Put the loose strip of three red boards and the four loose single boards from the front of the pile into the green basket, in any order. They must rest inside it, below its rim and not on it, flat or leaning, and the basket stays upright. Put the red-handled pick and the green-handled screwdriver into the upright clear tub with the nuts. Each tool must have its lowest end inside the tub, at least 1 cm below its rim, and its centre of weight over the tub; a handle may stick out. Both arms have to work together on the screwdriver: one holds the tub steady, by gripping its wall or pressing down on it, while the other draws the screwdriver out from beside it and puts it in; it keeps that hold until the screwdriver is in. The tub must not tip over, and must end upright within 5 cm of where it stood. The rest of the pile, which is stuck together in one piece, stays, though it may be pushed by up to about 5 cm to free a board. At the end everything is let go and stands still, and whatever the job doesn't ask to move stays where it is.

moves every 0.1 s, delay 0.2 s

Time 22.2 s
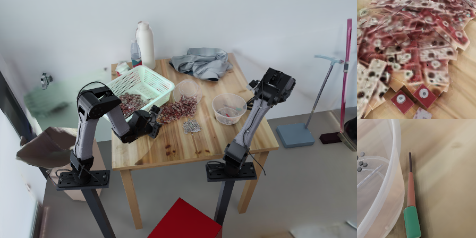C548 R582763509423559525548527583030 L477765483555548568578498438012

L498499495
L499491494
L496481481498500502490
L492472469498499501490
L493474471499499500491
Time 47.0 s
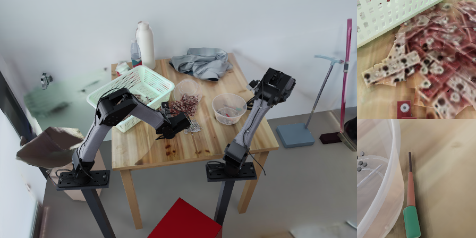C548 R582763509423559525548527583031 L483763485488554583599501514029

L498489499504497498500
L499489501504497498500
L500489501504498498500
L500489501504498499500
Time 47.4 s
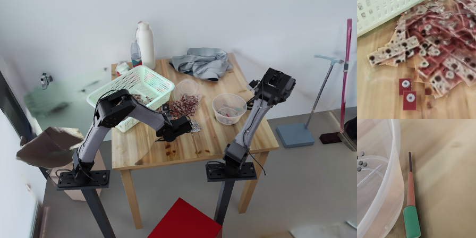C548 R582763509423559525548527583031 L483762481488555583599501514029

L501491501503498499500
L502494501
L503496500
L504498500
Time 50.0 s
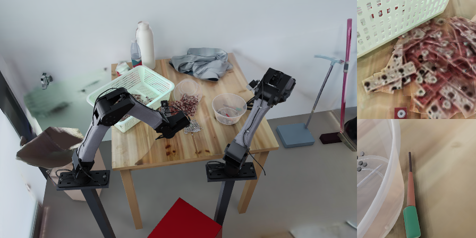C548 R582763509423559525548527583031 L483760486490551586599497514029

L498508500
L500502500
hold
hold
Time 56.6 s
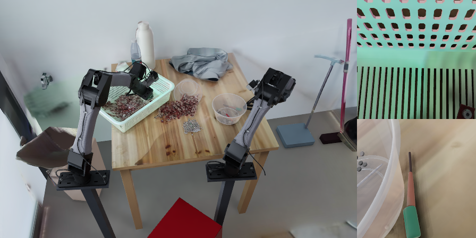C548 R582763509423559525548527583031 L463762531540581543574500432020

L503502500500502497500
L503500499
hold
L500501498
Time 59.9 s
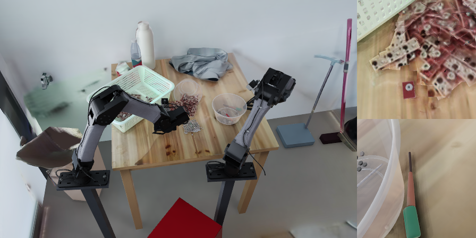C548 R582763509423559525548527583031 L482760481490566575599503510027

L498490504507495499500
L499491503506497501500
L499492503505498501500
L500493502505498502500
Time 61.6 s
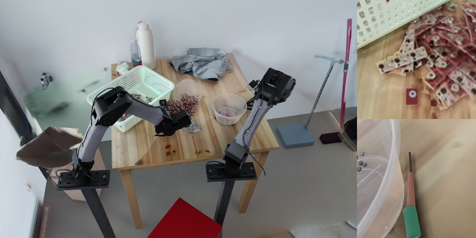C548 R582763509423559525548527583031 L481758482486559579598498519027

L496514510503498501500
L497517511503499501500
L497516513504499500500
L497507511504499499500
L497503509504499499500
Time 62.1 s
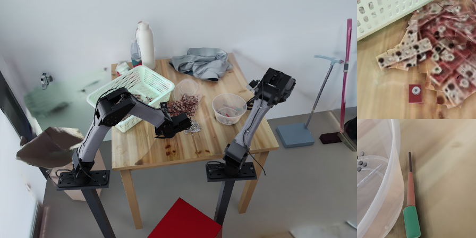C548 R582763509423559525548527583031 L481762483484559579598501519027

L497501506
L496501505
L496501504
L496502504
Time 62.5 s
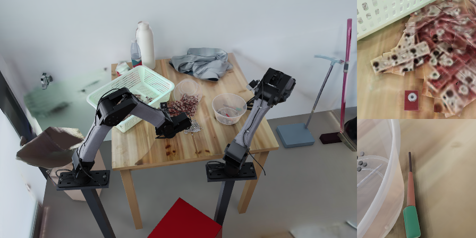C548 R582763509423559525548527583031 L481764484484558580598500520027

L496502503
L497502502
L498501501
hold
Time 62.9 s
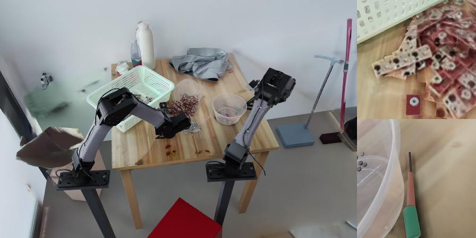C548 R582763509423559525548527583031 L480764485484557581598499520027

hold
hold
hold
L499505499
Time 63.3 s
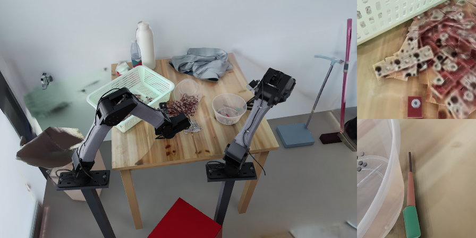C548 R582763509423559525548527583031 L480764485484556581598499520027

L499511499
L498510504
L498507509
L497505513498500499494
L497506515498501499494
L500506509498501499491
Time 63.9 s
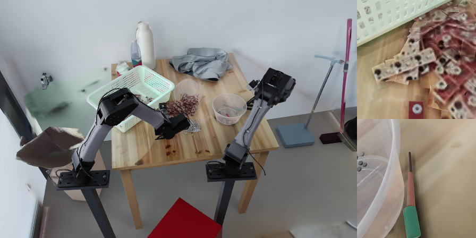C548 R582763509423559525548527583031 L479765487483555582598499521026

L503506503497502499493
L506506498497503499491
L506506497497503499494
L505506497497502498500
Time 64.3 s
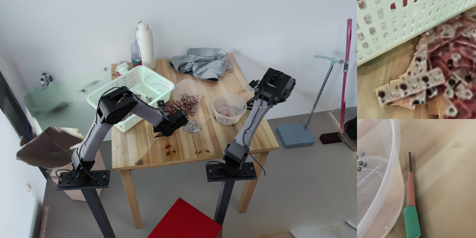C548 R582763509423559525548527583031 L477765491482554582598500522014

L505506496496502498500
L506500493497502498500
L507494489497502499500
L509482480497501499490
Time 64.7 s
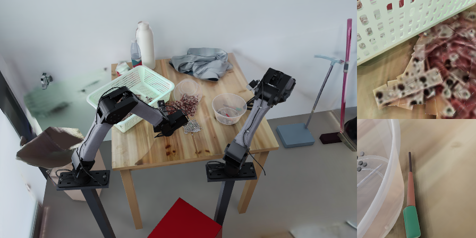C548 R582763509423559525548527583031 L477765491482554582598500521011

L510469472497501498490
L510470474497501498491
L508471482498500497491
L506472494501499495491
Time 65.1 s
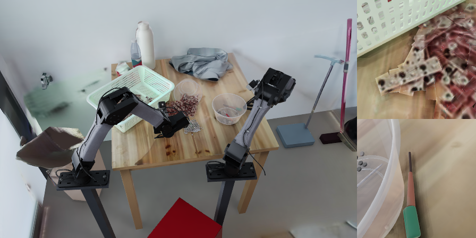C548 R582763509423559525548527583031 L478765489482555581598502521010

L505472499502498494491
L506472501503498494491
L506471501503498494491
L506474502503499494491
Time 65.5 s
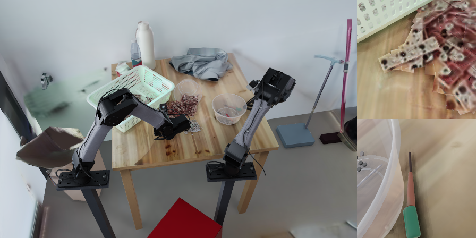C548 R582763509423559525548527583031 L479765484482558580598505519010

L504481501503499496491
L501493500
hold
L500503499
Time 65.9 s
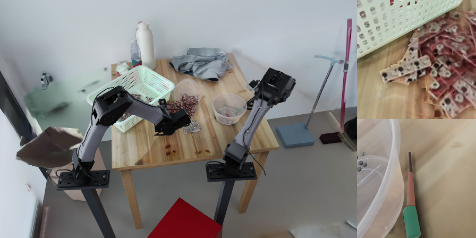C548 R582763509423559525548527583031 L480758484484557581598498520010

L500502500
L501502500
L501502500
L500502500
L499503500
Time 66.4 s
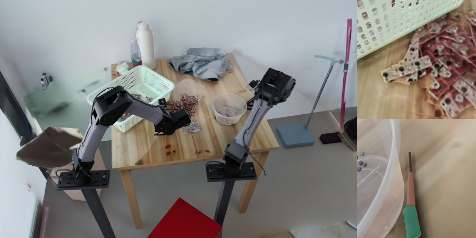C548 R582763509423559525548527583031 L480757484484557581598498521010

L499503500
L499504500
L499504500
L499504500
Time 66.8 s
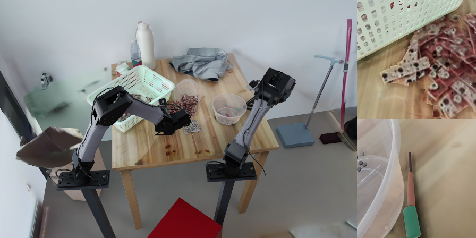C548 R582763509423559525548527583031 L480757484484556581598498521010

L500488500497506502491
L500471500496511502491
L500448501493519503491
L500426502492525501491
L494421515490531502491
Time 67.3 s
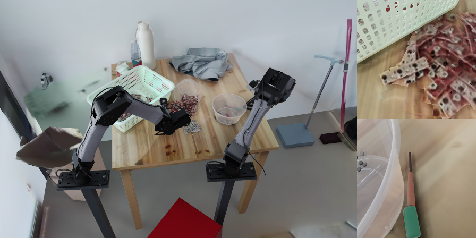C548 R582763509423559525548527583031 L481754484486557581599501516010

L486431526487535505491
L480457542486538508491
L481473552486540508491
L485485557487542505491
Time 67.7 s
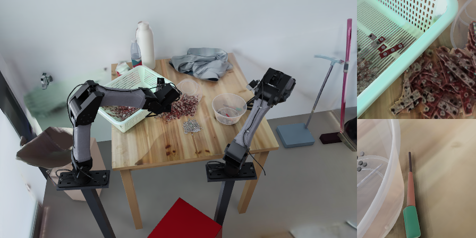C548 R582763509423559525548527583031 L478731491504563578600502493010

L489488558489543502491
L495508554489545501491
L498530548487547502491
L504554528487548502491
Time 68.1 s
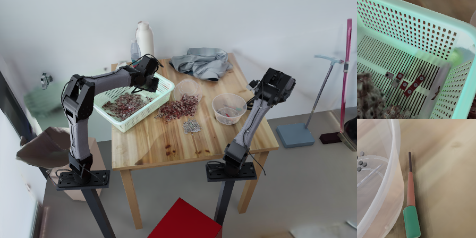C548 R582763509423559525548527583031 L467725513519572567594507466010

L510564512488547500491
L515566497490544498491
L518562494492540496491
L516546497496530494491
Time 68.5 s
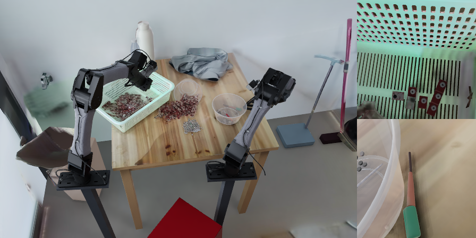C548 R582763509423559525548527583031 L462741524531582547579505439010

L514531501500522492491
L512510505503514491491
L512497507505510490491
L510495506504507491514
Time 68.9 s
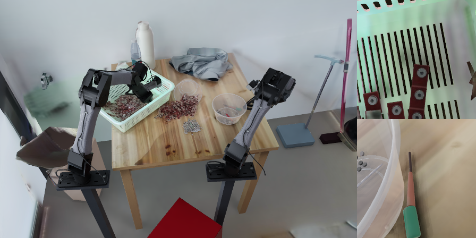C548 R582763509423559525548527583031 L464763521539588526557499418010

L508496505502506491510
L507497504502505492508
L507497504501505492500
L506498503501504493500
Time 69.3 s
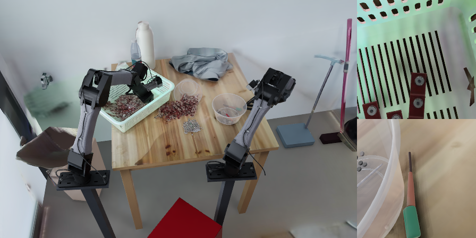C548 R582763509423559525548527583031 L465763521541587526554500416020

L505500501500503494500
L505500499500502496500
L503501497
L501503497
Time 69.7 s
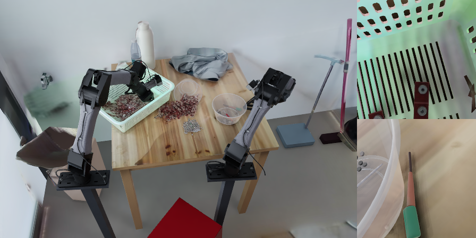C548 R582763509423559525548527583031 L466761523547584527552498414020

L499503496
L499502498
L499502498
hold
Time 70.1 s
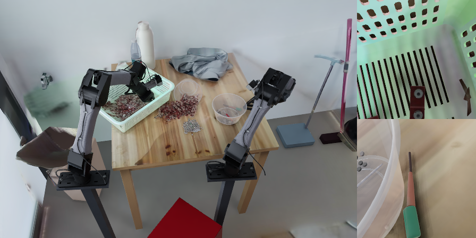C548 R582763509423559525548527583031 L467762523549583526551497414020

hold
hold
hold
hold
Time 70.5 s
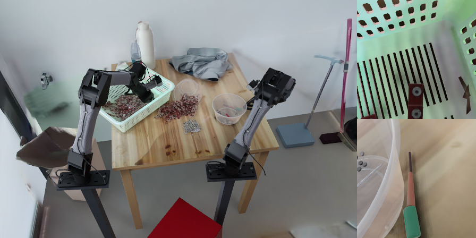C548 R582763509423559525548527583031 L466762522549584526551497414020

L500480500502502500500
L500462500504505499500
L500435501507509497500
L501408502510512495500
L511387499514515493500
L520381492516518492500
L540403476515519492500
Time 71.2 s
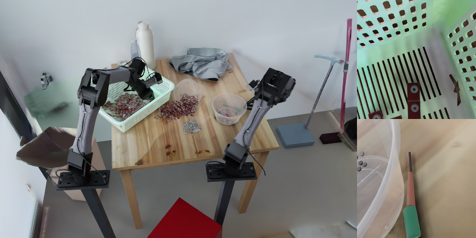C548 R582763509423559525548527583031 L467753523551583524544499410020

L556429463513520493500
L573457452510520495514
L580469451510519494514
R497505500506503503500 L578471458512516493508
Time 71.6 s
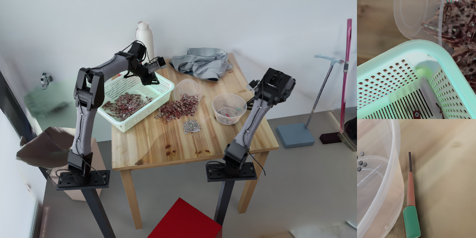C548 R582763509423559525548527583031 L478730519560575527530510405023

R493509500511506505500 L574472465514513492500
R490512501512507505500 L574473470515512491500
R493506508513506502500 L575477472515510492500
R497498515513504498500 L577482474514510492500
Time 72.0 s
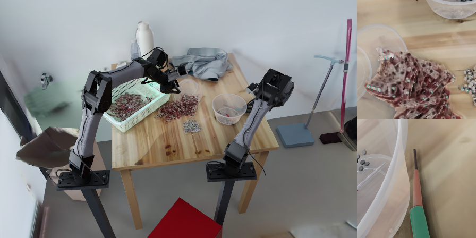C548 R579767507421555527549530582031 L503728503568571518509516402034

R496501514510503497500 L579485476513509492500
R497501511507502496500 L579489477513509492500
R498501509505500496500 L578490476513509491500
R499501508504499496500 L575501476514510491500
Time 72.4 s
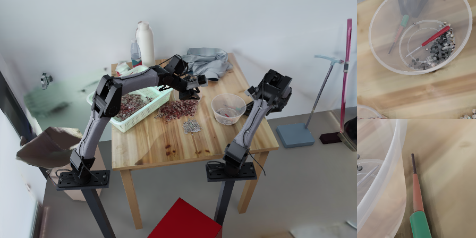C548 R578769508421550535552526581031 L523727492574566515497525403034

R499501506503499496500 L572512477514510491500
R499500505502499496500 L558518483513509492500
R499500505502499496500 L547517489513507493500
R499500503501499496500 L529501498510504493500
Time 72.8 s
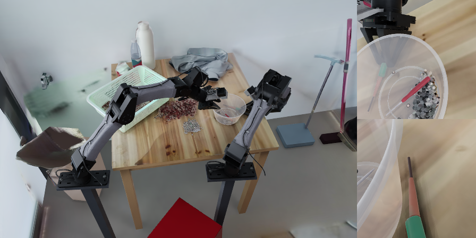C548 R577769509421549537553523581031 L546732481579560510486534407034

R500500501501499497500 L519484504509501492500
L513474506508500492500
L511473506507499493500
L510475505506499494500
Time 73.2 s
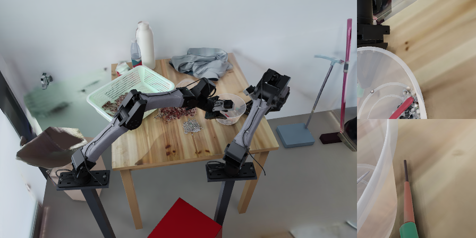C548 R577769511422550538553521582031 L555743477580560507479538410034

L509476505506499494500
L508481503505499495500
L505490501503500497500
L503494499
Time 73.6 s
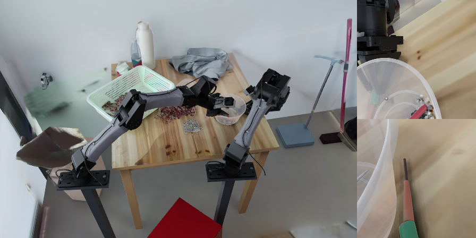C548 R577769510423551537553520582031 L557739478583556510482543411034

L502495498
L501498499
hold
hold
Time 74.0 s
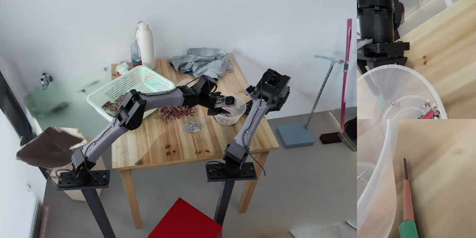C548 R577769510423552537553520582031 L558737478584554511482545412034

hold
L502509498499500502500
L504519497498500503500
L505528496497500505500
L504541495496500507500
L500544496495499508500
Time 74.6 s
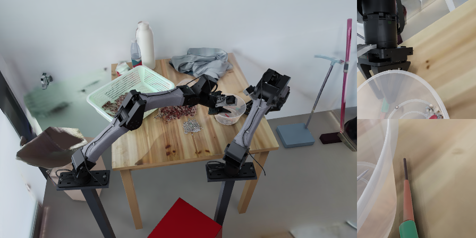C548 R577769510423552537553520582031 L559735478584553511483546413034

L497540497495499508500
L496528498496499507500
L495521498496499505500
L495518498496499505500
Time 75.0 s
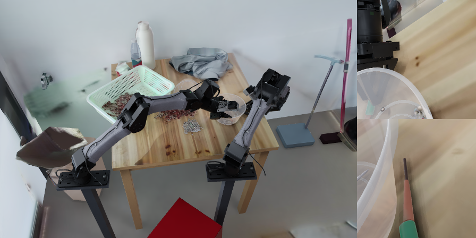C548 R577769510423552537553520582031 L561743477583555510481545413034

L494518498496499505500
L495518498496499505500
L495518498496499505500
L495518498496499505500
L495515498497499504500
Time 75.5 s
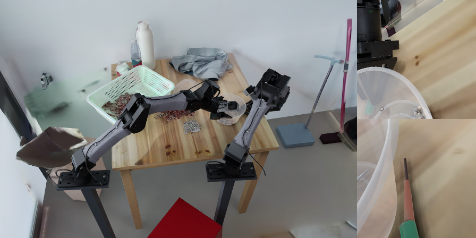C548 R577769510423552537553520582031 L561744477583555510481544412034

L497510499498499503500
L498505499
L499503499
L499503499
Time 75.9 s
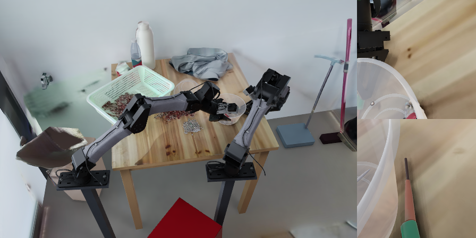C548 R577769510423552537553520582031 L560747477581559509480542412034

L500502499
L500502499
hold
hold
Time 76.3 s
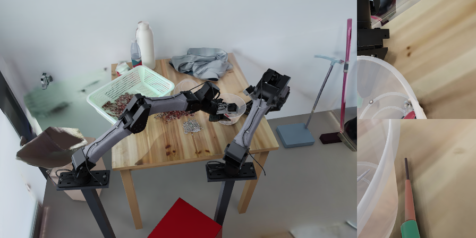C548 R577769510423552537553520582031 L560747477580559510480541411034

hold
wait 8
L500499500500500500487
L500499501500500500487
R500501500 L500499501500500500482
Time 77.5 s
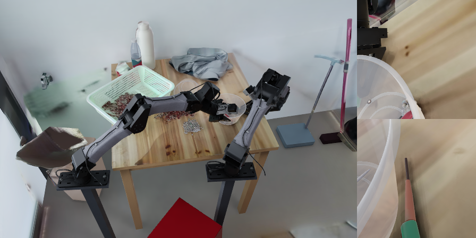C548 R577769510423552537553520582031 L560748477580559509480541411031

L500499500500500500489
R500501501500500500489 L500499500500500500491
R500502501500500500489
R500503501500501500485 L500499501500500500492
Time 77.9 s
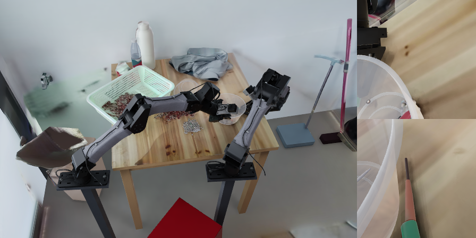C548 R577769510423552537553520582029 L560748477580559509480541411009

R500503501500501500491 L500498501500500499493
R501503501500501500491 L500498500500500499495
R501503502500501500494 L500499500500500499495
R501503502500501500487 L500499501500500499495
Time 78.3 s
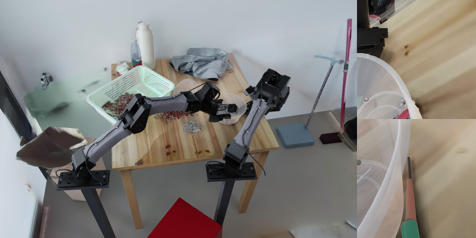C548 R577769510422551537553521582014 L560748477580559509480541411007

R501503502500500500488
R502503502500500499488
R501503502
R502503502
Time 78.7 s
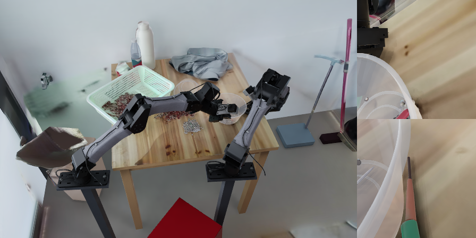C548 R577769510422551537553521582013 L560748477580559509480541411006

R501503502
R501503501
R501503501
R501502501
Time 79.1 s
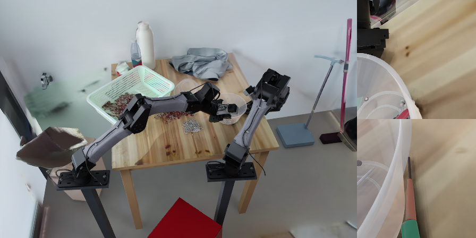C548 R577769510422551537553521582013 L560748477580559510481541411006

R501502501
R501502501 L499499498
R501502501 L499499499
R501502501 L499499499
R501502501
R501502501 L499499499
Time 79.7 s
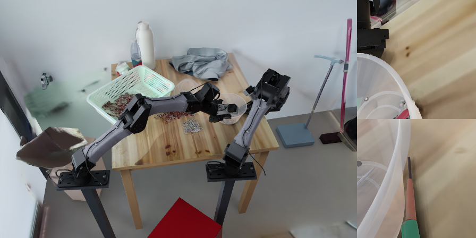C548 R577769510423551537553521582013 L560748477581558510481541411006

R506496506 L499499499
R512489511 L499499499
R515475516 L500499498
R513462514498500503490 L499499499
R505443506496501506490
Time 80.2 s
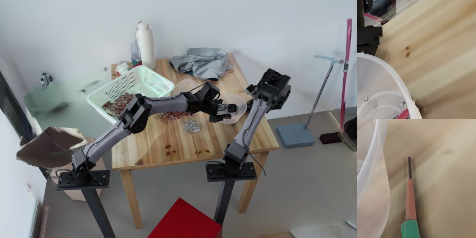C548 R581768514425554538554516583013 L560748477581558510481541411006

R498431499494501508490
R490424490492501508490
R486414485492501506490
R469429466491501494490
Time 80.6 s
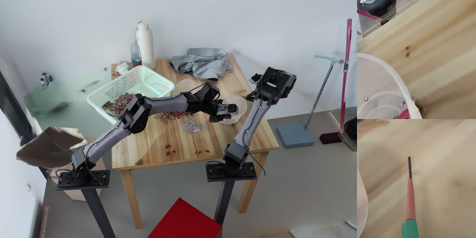C548 R586756520427555540554512583013 L560748477581558510481541411006

R454446449489500484490
R444474440486500476490
R452496447488500470490
R473527464489502468490
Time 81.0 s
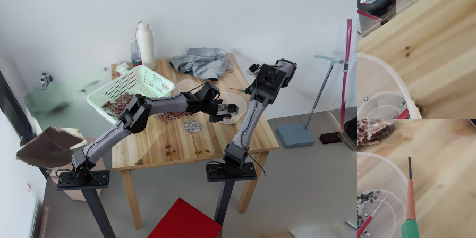C548 R578739511432565534555514583013 L560748477581558510481541411006

R489548476490503467490
R502549490493504474490
R507541497497504481490
R510518503502505489490
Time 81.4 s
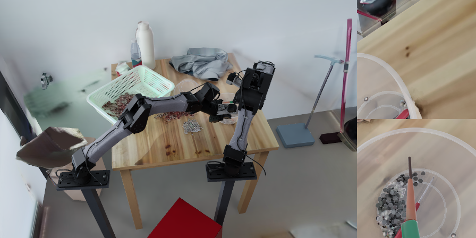C548 R565747497453586522554509583013 L560748477581558510481541411006

R507506504503504494490
R502498502502502497514
R499496499501501499513
R497496496501500500511
